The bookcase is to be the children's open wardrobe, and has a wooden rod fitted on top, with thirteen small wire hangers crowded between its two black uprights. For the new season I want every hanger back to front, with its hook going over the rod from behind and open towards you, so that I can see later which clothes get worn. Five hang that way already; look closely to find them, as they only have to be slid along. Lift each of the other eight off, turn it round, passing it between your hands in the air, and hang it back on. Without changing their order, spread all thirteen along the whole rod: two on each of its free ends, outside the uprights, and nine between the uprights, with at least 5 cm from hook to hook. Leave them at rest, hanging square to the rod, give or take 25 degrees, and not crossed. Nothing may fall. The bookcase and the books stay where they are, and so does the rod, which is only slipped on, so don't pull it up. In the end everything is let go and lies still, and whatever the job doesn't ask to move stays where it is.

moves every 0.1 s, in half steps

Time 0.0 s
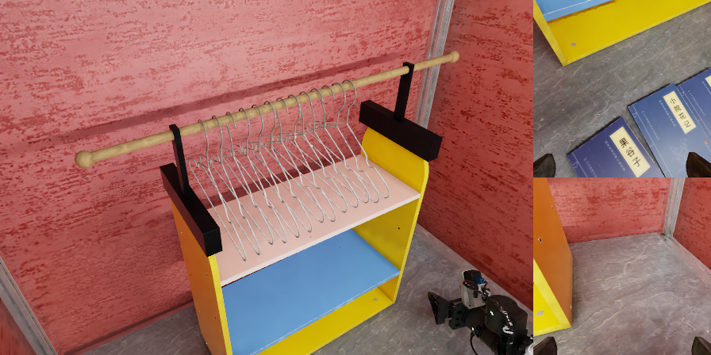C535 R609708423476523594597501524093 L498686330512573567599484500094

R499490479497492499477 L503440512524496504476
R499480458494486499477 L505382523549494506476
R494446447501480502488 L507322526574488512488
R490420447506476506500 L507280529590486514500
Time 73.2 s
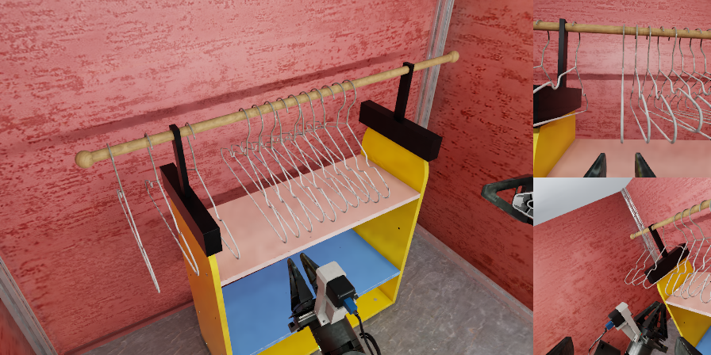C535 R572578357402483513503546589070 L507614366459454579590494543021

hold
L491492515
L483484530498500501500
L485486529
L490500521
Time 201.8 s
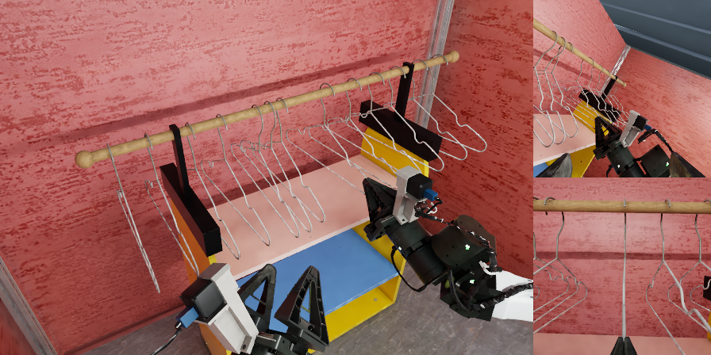C535 R542604403455462580588497548002 L503588337538463584567448447070

R507502507
R506500506
R506500506
R506500506
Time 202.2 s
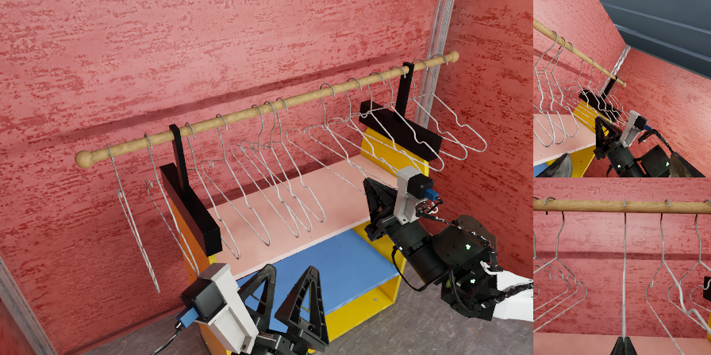C535 R542605403454462580587497548002 L503588337538463584567448447070

R506500506
R506500506500502500529
R505500504498502501529
R504500502498502501519
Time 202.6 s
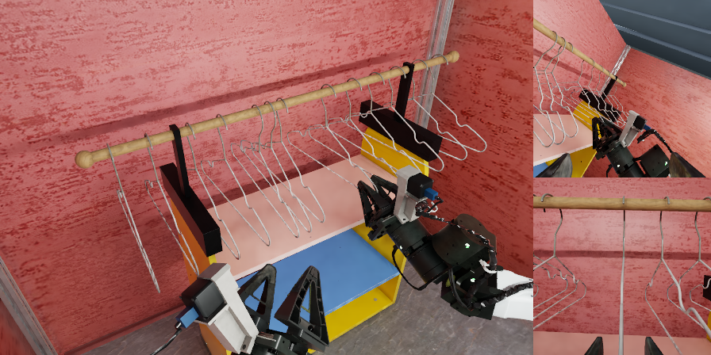C535 R543605404454462580587497549029 L503588337538463584567448447070

R504498500
R504496500
R503494498
R526500462502504503500
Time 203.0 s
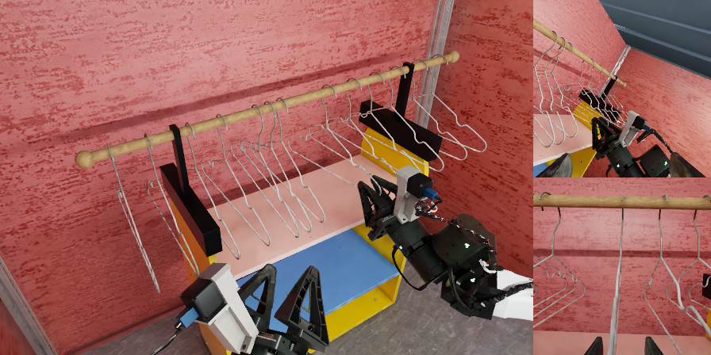C535 R543606404455463581588497548029 L503588337538463584567448447070

R548504424503506508500
R543512401503508505500
R527504394504510507500
R478500410503516508500
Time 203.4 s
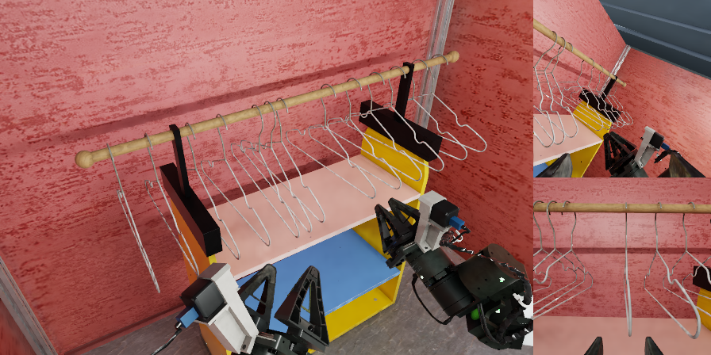C535 R548608389456462581588499547029 L503588337538463584567448447070

R431508418500522504500
R390510433499520503491
R371512443500516500491
R406508468502510499495
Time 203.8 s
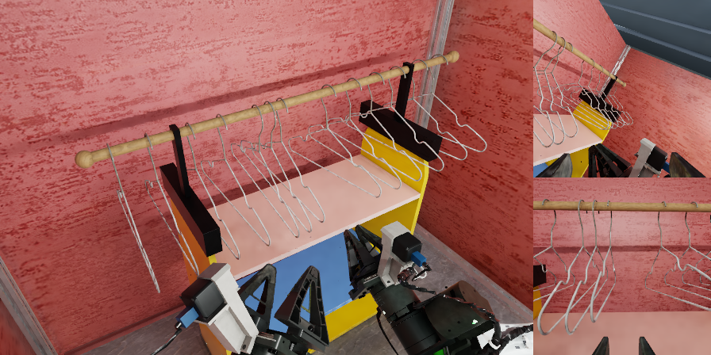C535 R529611376460463584590499543021 L503588337538463584567448447070

R438502485502502499500
R475496497
R484492498
R482502497
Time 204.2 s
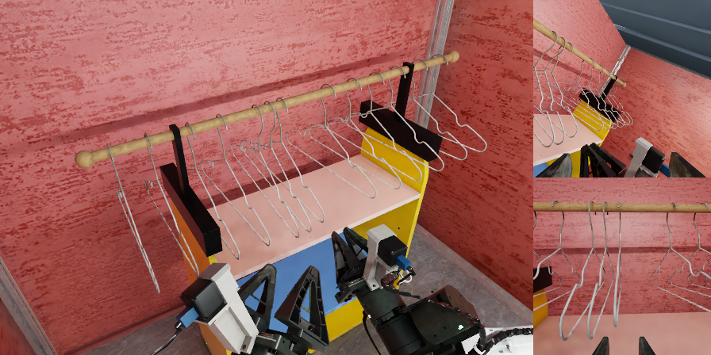C535 R526610375461462584591500542021 L503588337538463584567448447070

R480506499
R480506499
R480506499
R482508497
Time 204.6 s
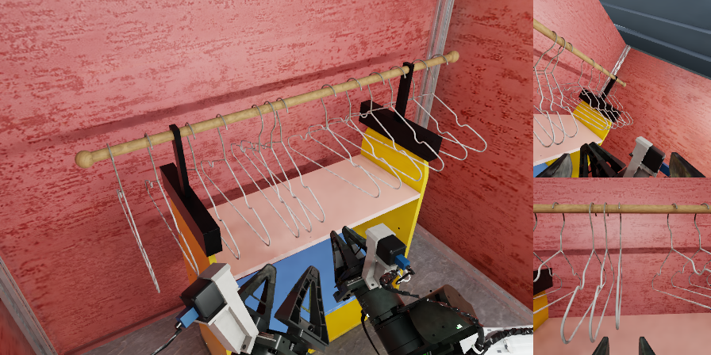C535 R525610375461462584591501542021 L503588337538463584567448447070

R484510498
R489506498
R496502498
R498498497
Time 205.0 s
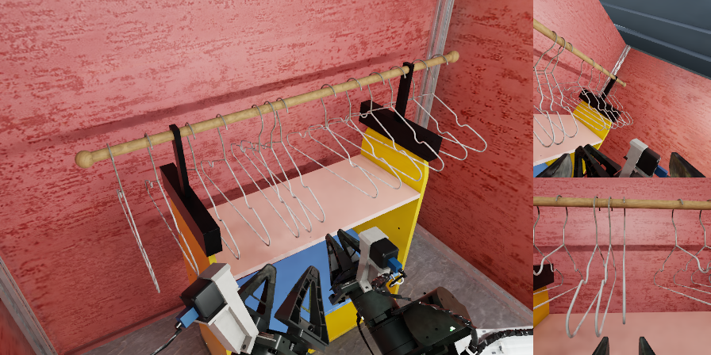C535 R524611375461462584591499542021 L503588337538463584567448447070

R501498497
hold
hold
hold
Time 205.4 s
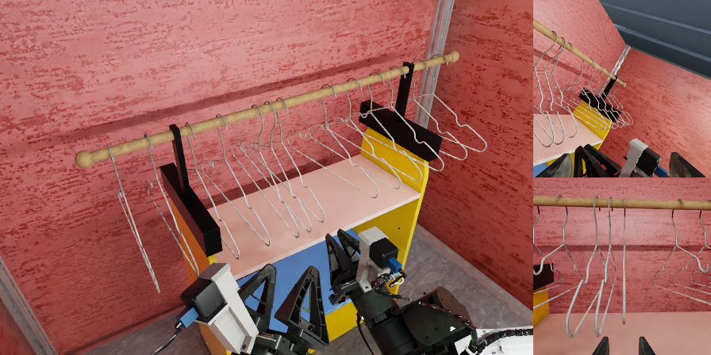C535 R524611375461462584591499542021 L503588337538463584567448447070

hold
hold
hold
hold
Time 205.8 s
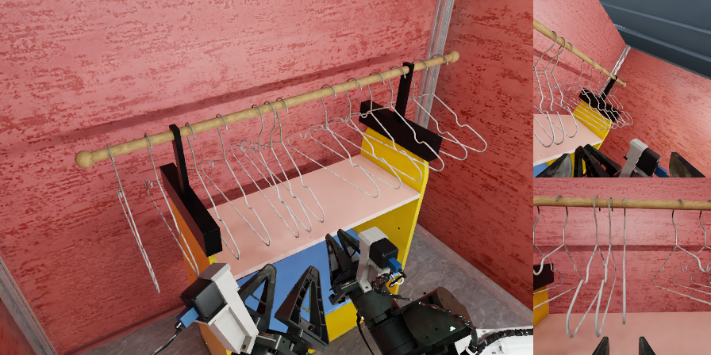C535 R524611375461462584591499542021 L503588337538463584567448447070

hold
hold
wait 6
R496492517
R490484533502502499500
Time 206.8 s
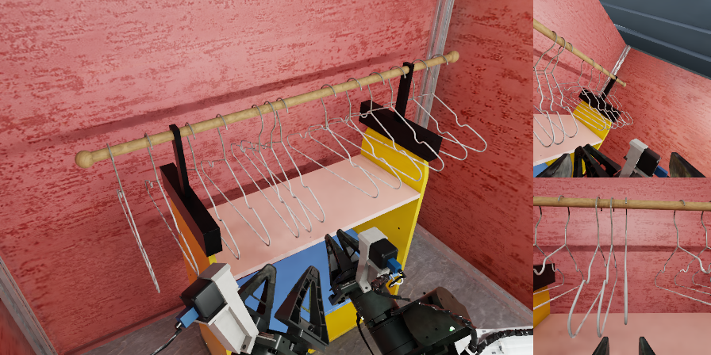C535 R523611376460462583591498542021 L503588337539463584567448447070

R489484531
R492488524
R487504513
R483512506
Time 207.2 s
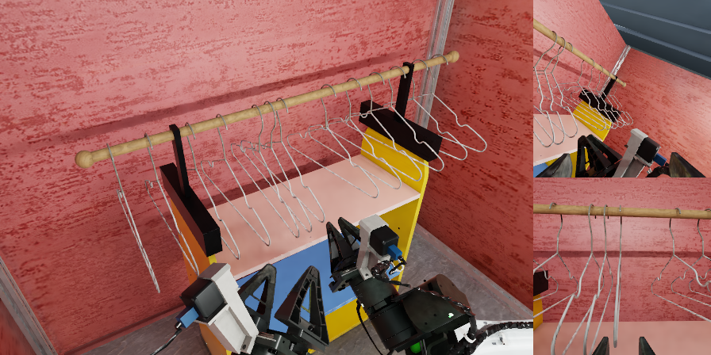C535 R524607378461461583591498541021 L503588337539463584567448447070

R484512505
R485510507
R477506520497498499500
R473498532498498497500
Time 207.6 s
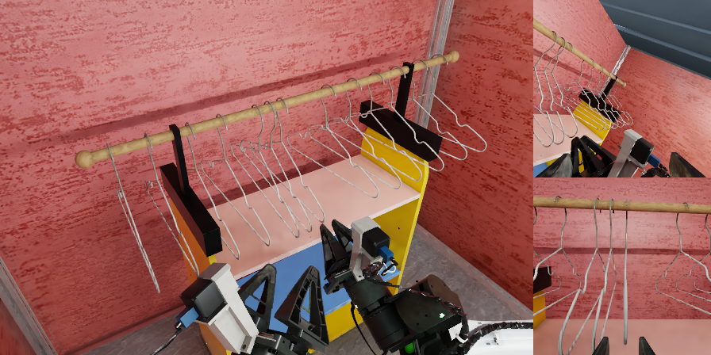C535 R521609380460462583591497542021 L503588337539463584567448447070

R477488541
R479484542
R485486531
R486490523500498500500
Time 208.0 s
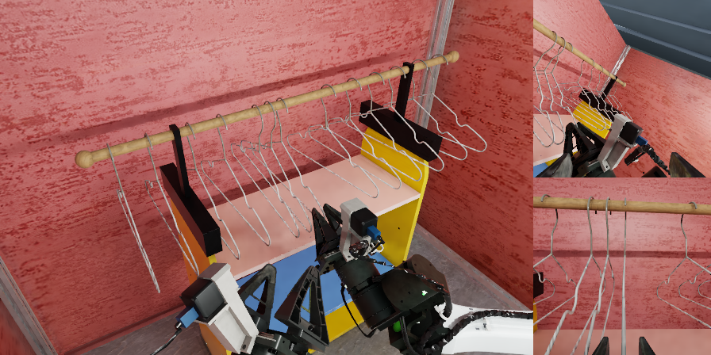C535 R519606386460462584591497542021 L503588337539463584567448447070

R493496512
R500498504499500503500
R503498501499502503479
R503498501499502503479
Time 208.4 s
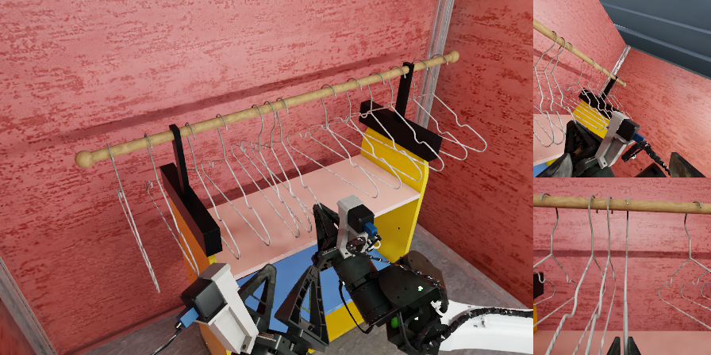C535 R518605387460462583591497542004 L503588337539463584567448447070

R503498501499502503494
hold
R504498500
R504498500
R528476510502496506499
R550456522503492508499
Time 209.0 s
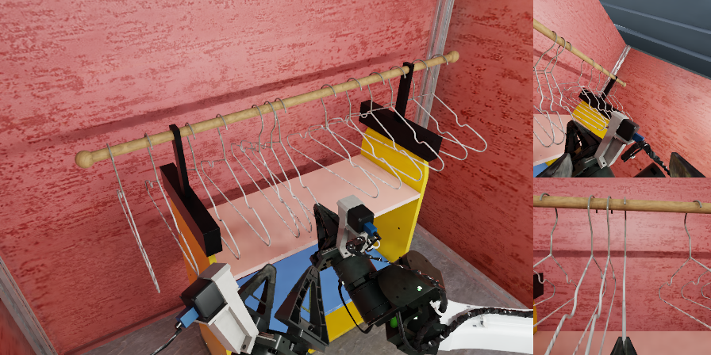C535 R518606388459462583590497543002 L503588337539463584567448447070

R562480534500486504499
R575504539499482498499
R571502528499488503499
R556494521500496504499
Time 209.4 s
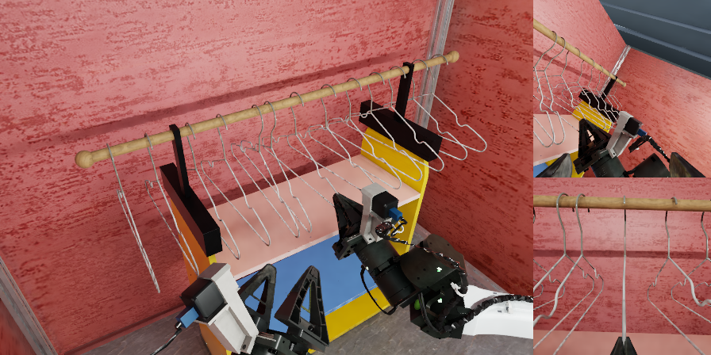C535 R528606395456462581588497547002 L503588337539463584567448447070

R529492508
R518492498
R517492496
R517492496
R517492496
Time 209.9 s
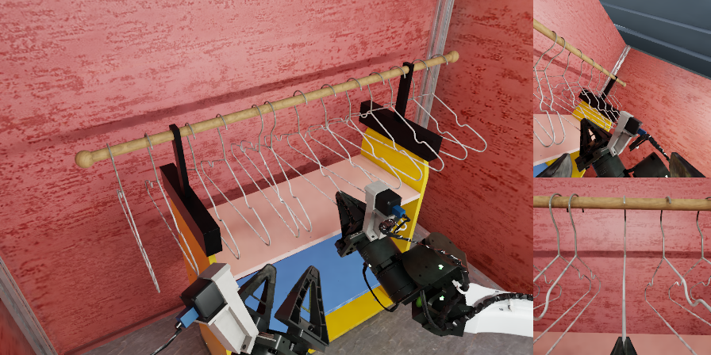C535 R529606395456462581588498547002 L503588337539463584567448447070

R517492496
R515492497
R513492499
R510490501
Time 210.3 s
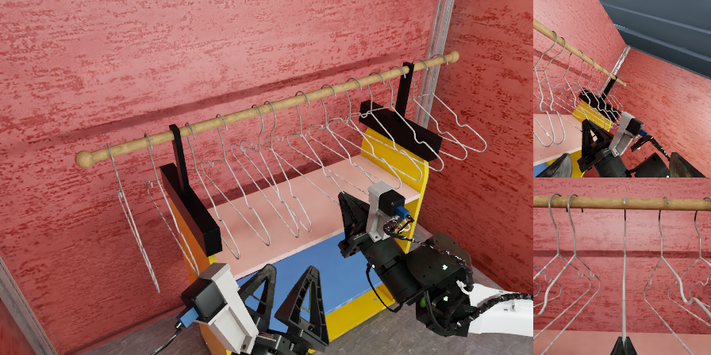C535 R530606395455462581588497547002 L503588337539463584567448447070

R507490500
R503492498
R503494498
R502496499
R501496497
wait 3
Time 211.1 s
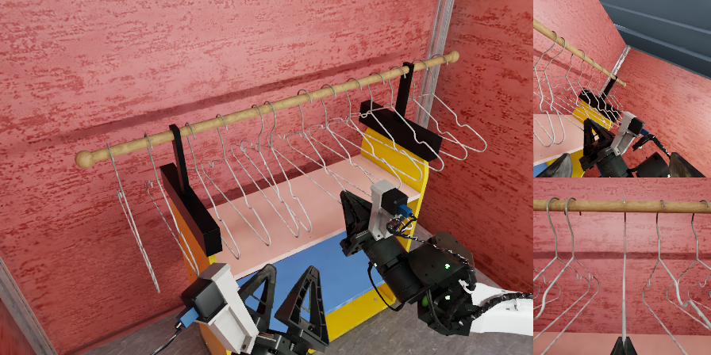C535 R531605395456461581588498547002 L503588337539463584567448447070

R502498499501500502529
R502498499501500502529
R502498499501500502519
hold
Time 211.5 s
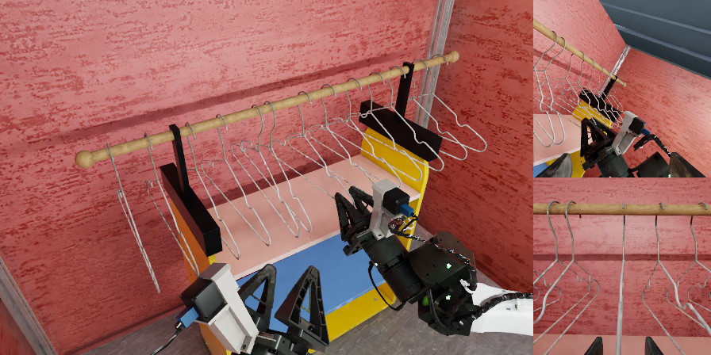C535 R531604395456461581588498548030 L503588337539463584567448447070

hold
R498504501
R522508467500504500500
R543514434499506503500
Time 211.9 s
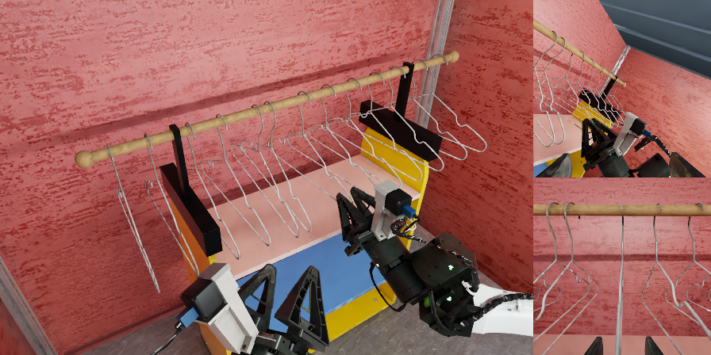C535 R532606393456461581588498547030 L503588337539463584567448447070

R545526414501508502500
R537526410504510502500
R498528427509516506500
R463534438512520507500
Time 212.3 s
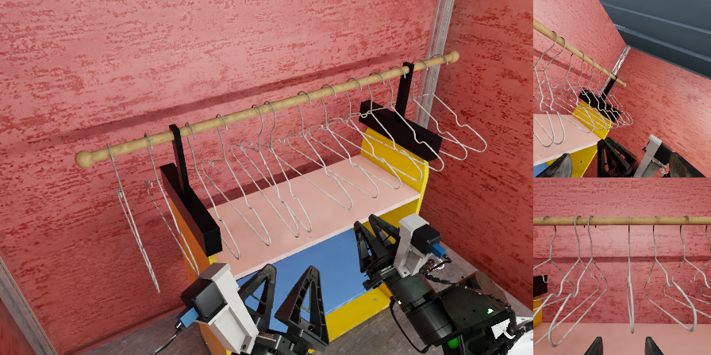C535 R536607377458456579588500547030 L503588337539463584567448447070

R424538456510520505491
R398544468510518501491
R416536488505512497495
R439528501500506493500
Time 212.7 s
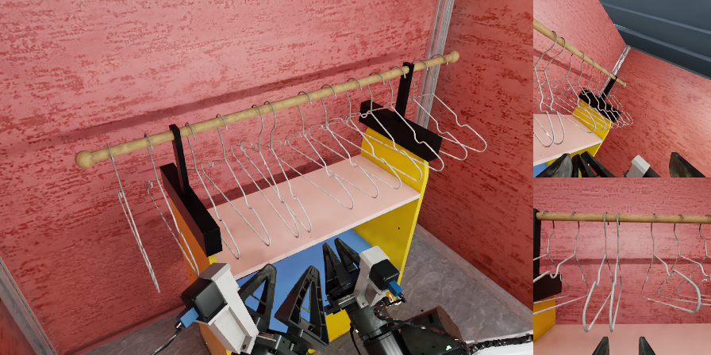C535 R522613372462451578590499543021 L503588337539463584567448447070

R468518506497504495500
R479512504497502495500
R475524502496502491500
R471532502497502488500
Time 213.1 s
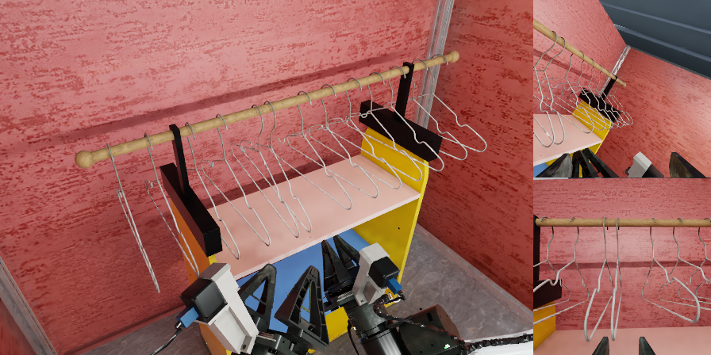C535 R522611372463450578590501543021 L503588337539463584567448447070

R472532501495502489500
R471532502495502489500
R473528503498502489500
R481522503499502491500
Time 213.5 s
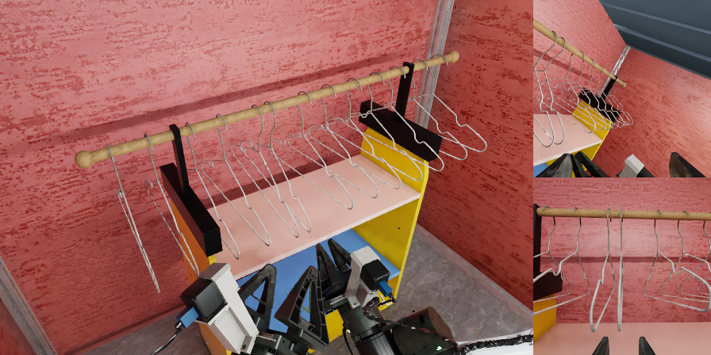C535 R519614372462452579591498542021 L503588337539463584567448447070

R491512501
hold
R503496501
R503496501
R503496501
R502496499
R502496499
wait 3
R494490513
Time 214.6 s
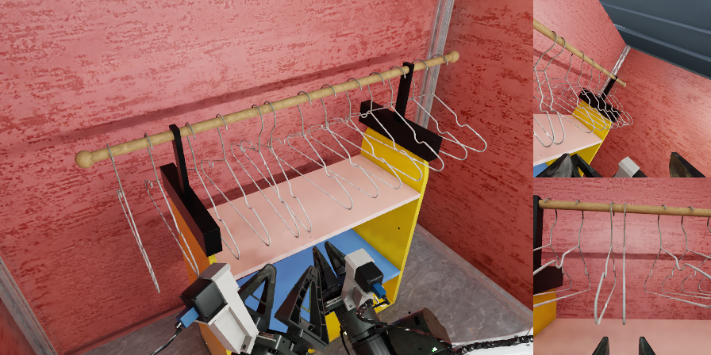C535 R518615373462453579591497542021 L503588337539463584567448447070

R488482529
R487486525
R488500522
R485512510500496496500
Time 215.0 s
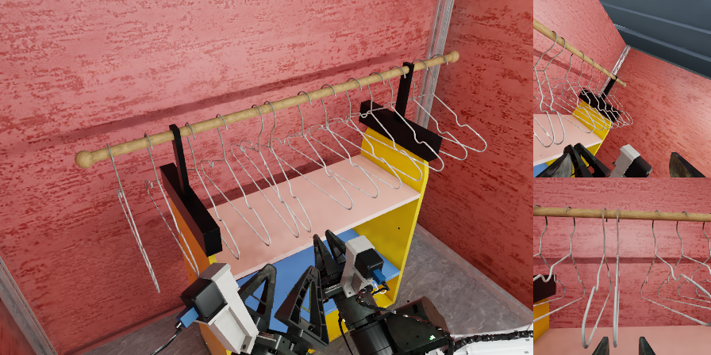C535 R519612376464452580592499540021 L503588337539463584567448447070

R483512504500494496500
R485510503501496497500
R487508501
R479502516502496496500
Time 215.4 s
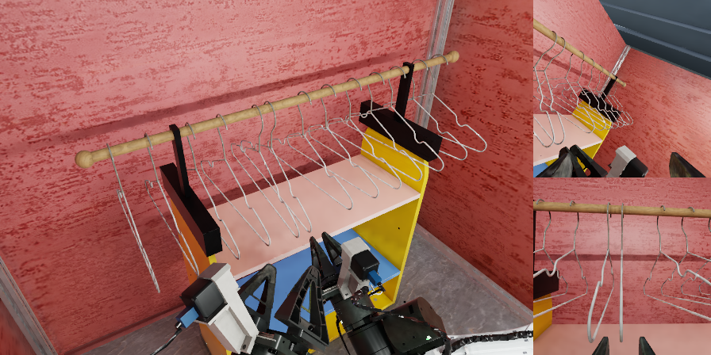C535 R517613376462453580591498541021 L503588337539463584567448447070

R472492527501494494500
R474482538
R476478537
R481482526
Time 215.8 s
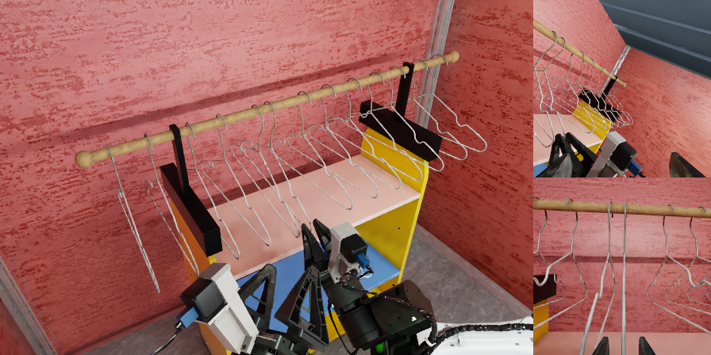C535 R514610382461453580591497542021 L503588337539463584567448447070

R484488520500498500500
R492496510
R499496506501500502500
R503498501501502502479
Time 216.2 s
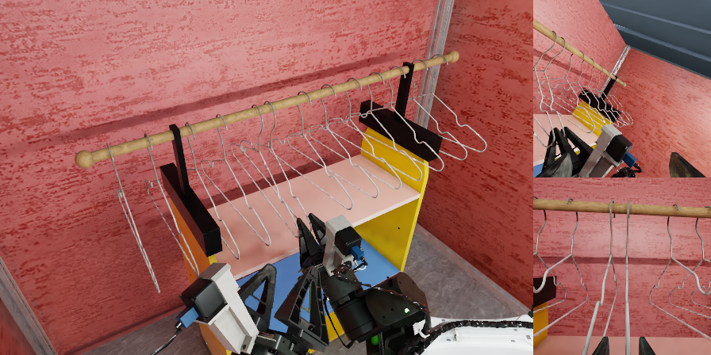C535 R512609383461453579590497543014 L503588337539463584567448447070

R504496500501502502479
R506496501501502502494
R506496501
R504496500
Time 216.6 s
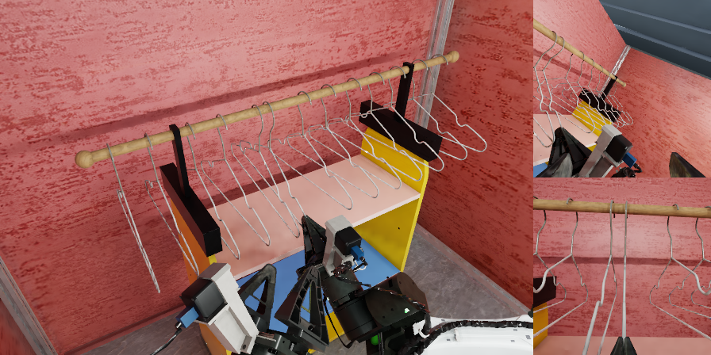C535 R512609383461453579590497543002 L503588337539463584567448447070

R504496500
R508472495499502498499
R511446491497502495499
R527420475496502498499
R542410461497504499499
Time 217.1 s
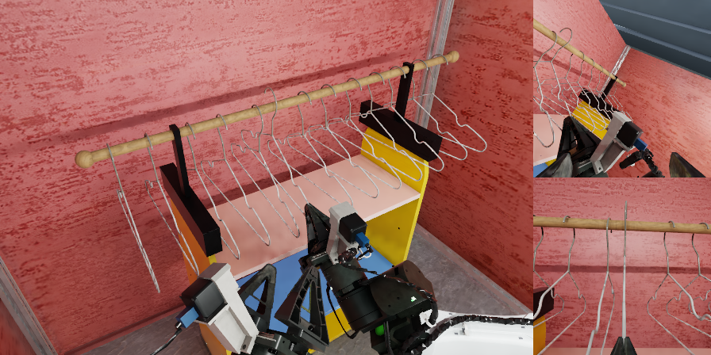C535 R514601383462453580591497542002 L503588337539463584567448447070

R553424442497504499499
R565426427
R595418410498504504499
R622410402497504509499
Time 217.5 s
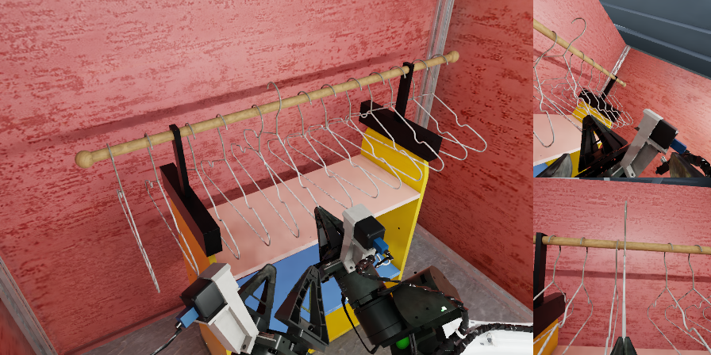C535 R518594370459455579590494543002 L503588337539463584567448447070

R637418399497494507499
R640428403497484507499
R633454419498470501499
R622472431496458498499
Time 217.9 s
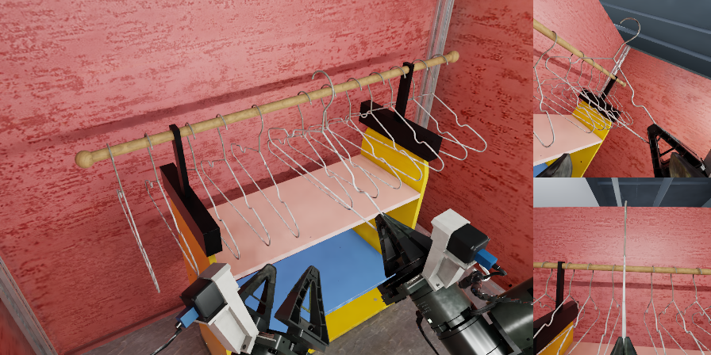C535 R537584354451454574585495553002 L503588337539463584567448447070

R595496455490444495499
R567506471483432496499
R541516497473420498499
R522528516463408498499
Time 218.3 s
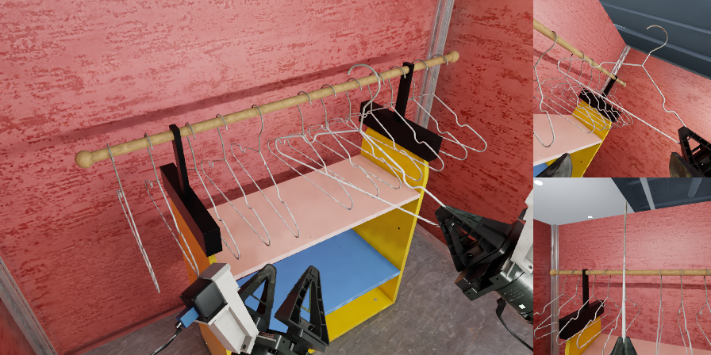C535 R553580354433457560566502575002 L503588337539463584567448447070

R517524522461406499499
R516514511463404502499
R513502499469408503499
R517488494474410507499
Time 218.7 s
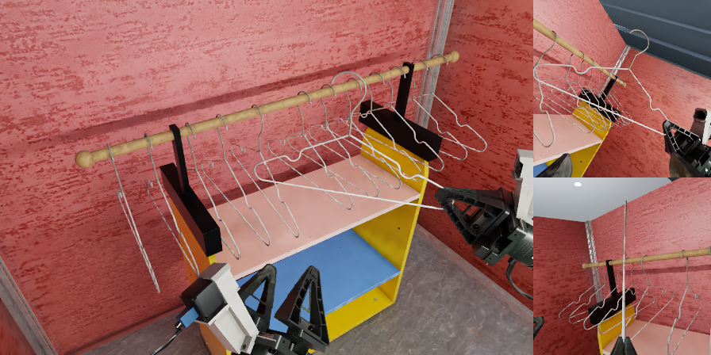C535 R556582365415464540537516592002 L503588337539463584567448447070

R522482493478414510499
R525478494479414511499
R529478493480414510499
R534478497482412509499
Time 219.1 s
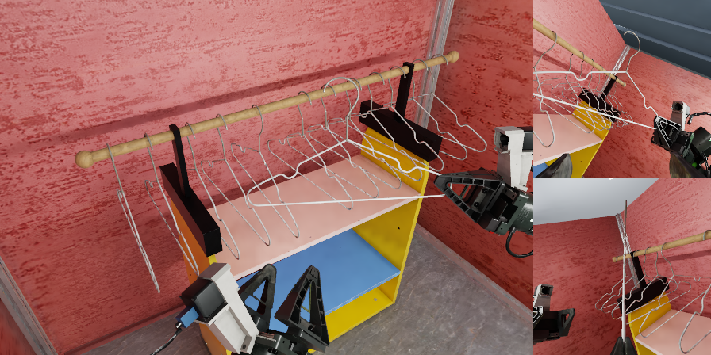C535 R559583374407467514504529595002 L503588337539463584567448447070

R546476494484414508499
R554476491485416507499
R550476489488428508499
R544480491488440508499
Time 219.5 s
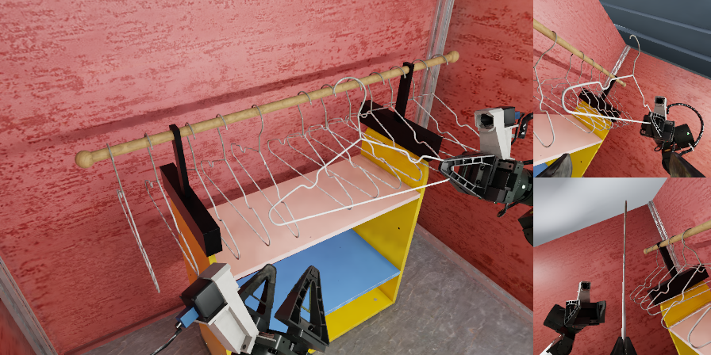C535 R564584383408464486471541587002 L503588337539463584567448447070

R526486500489460505499
R514492510488476500499
R512488500492488503499
R510484493495494503499
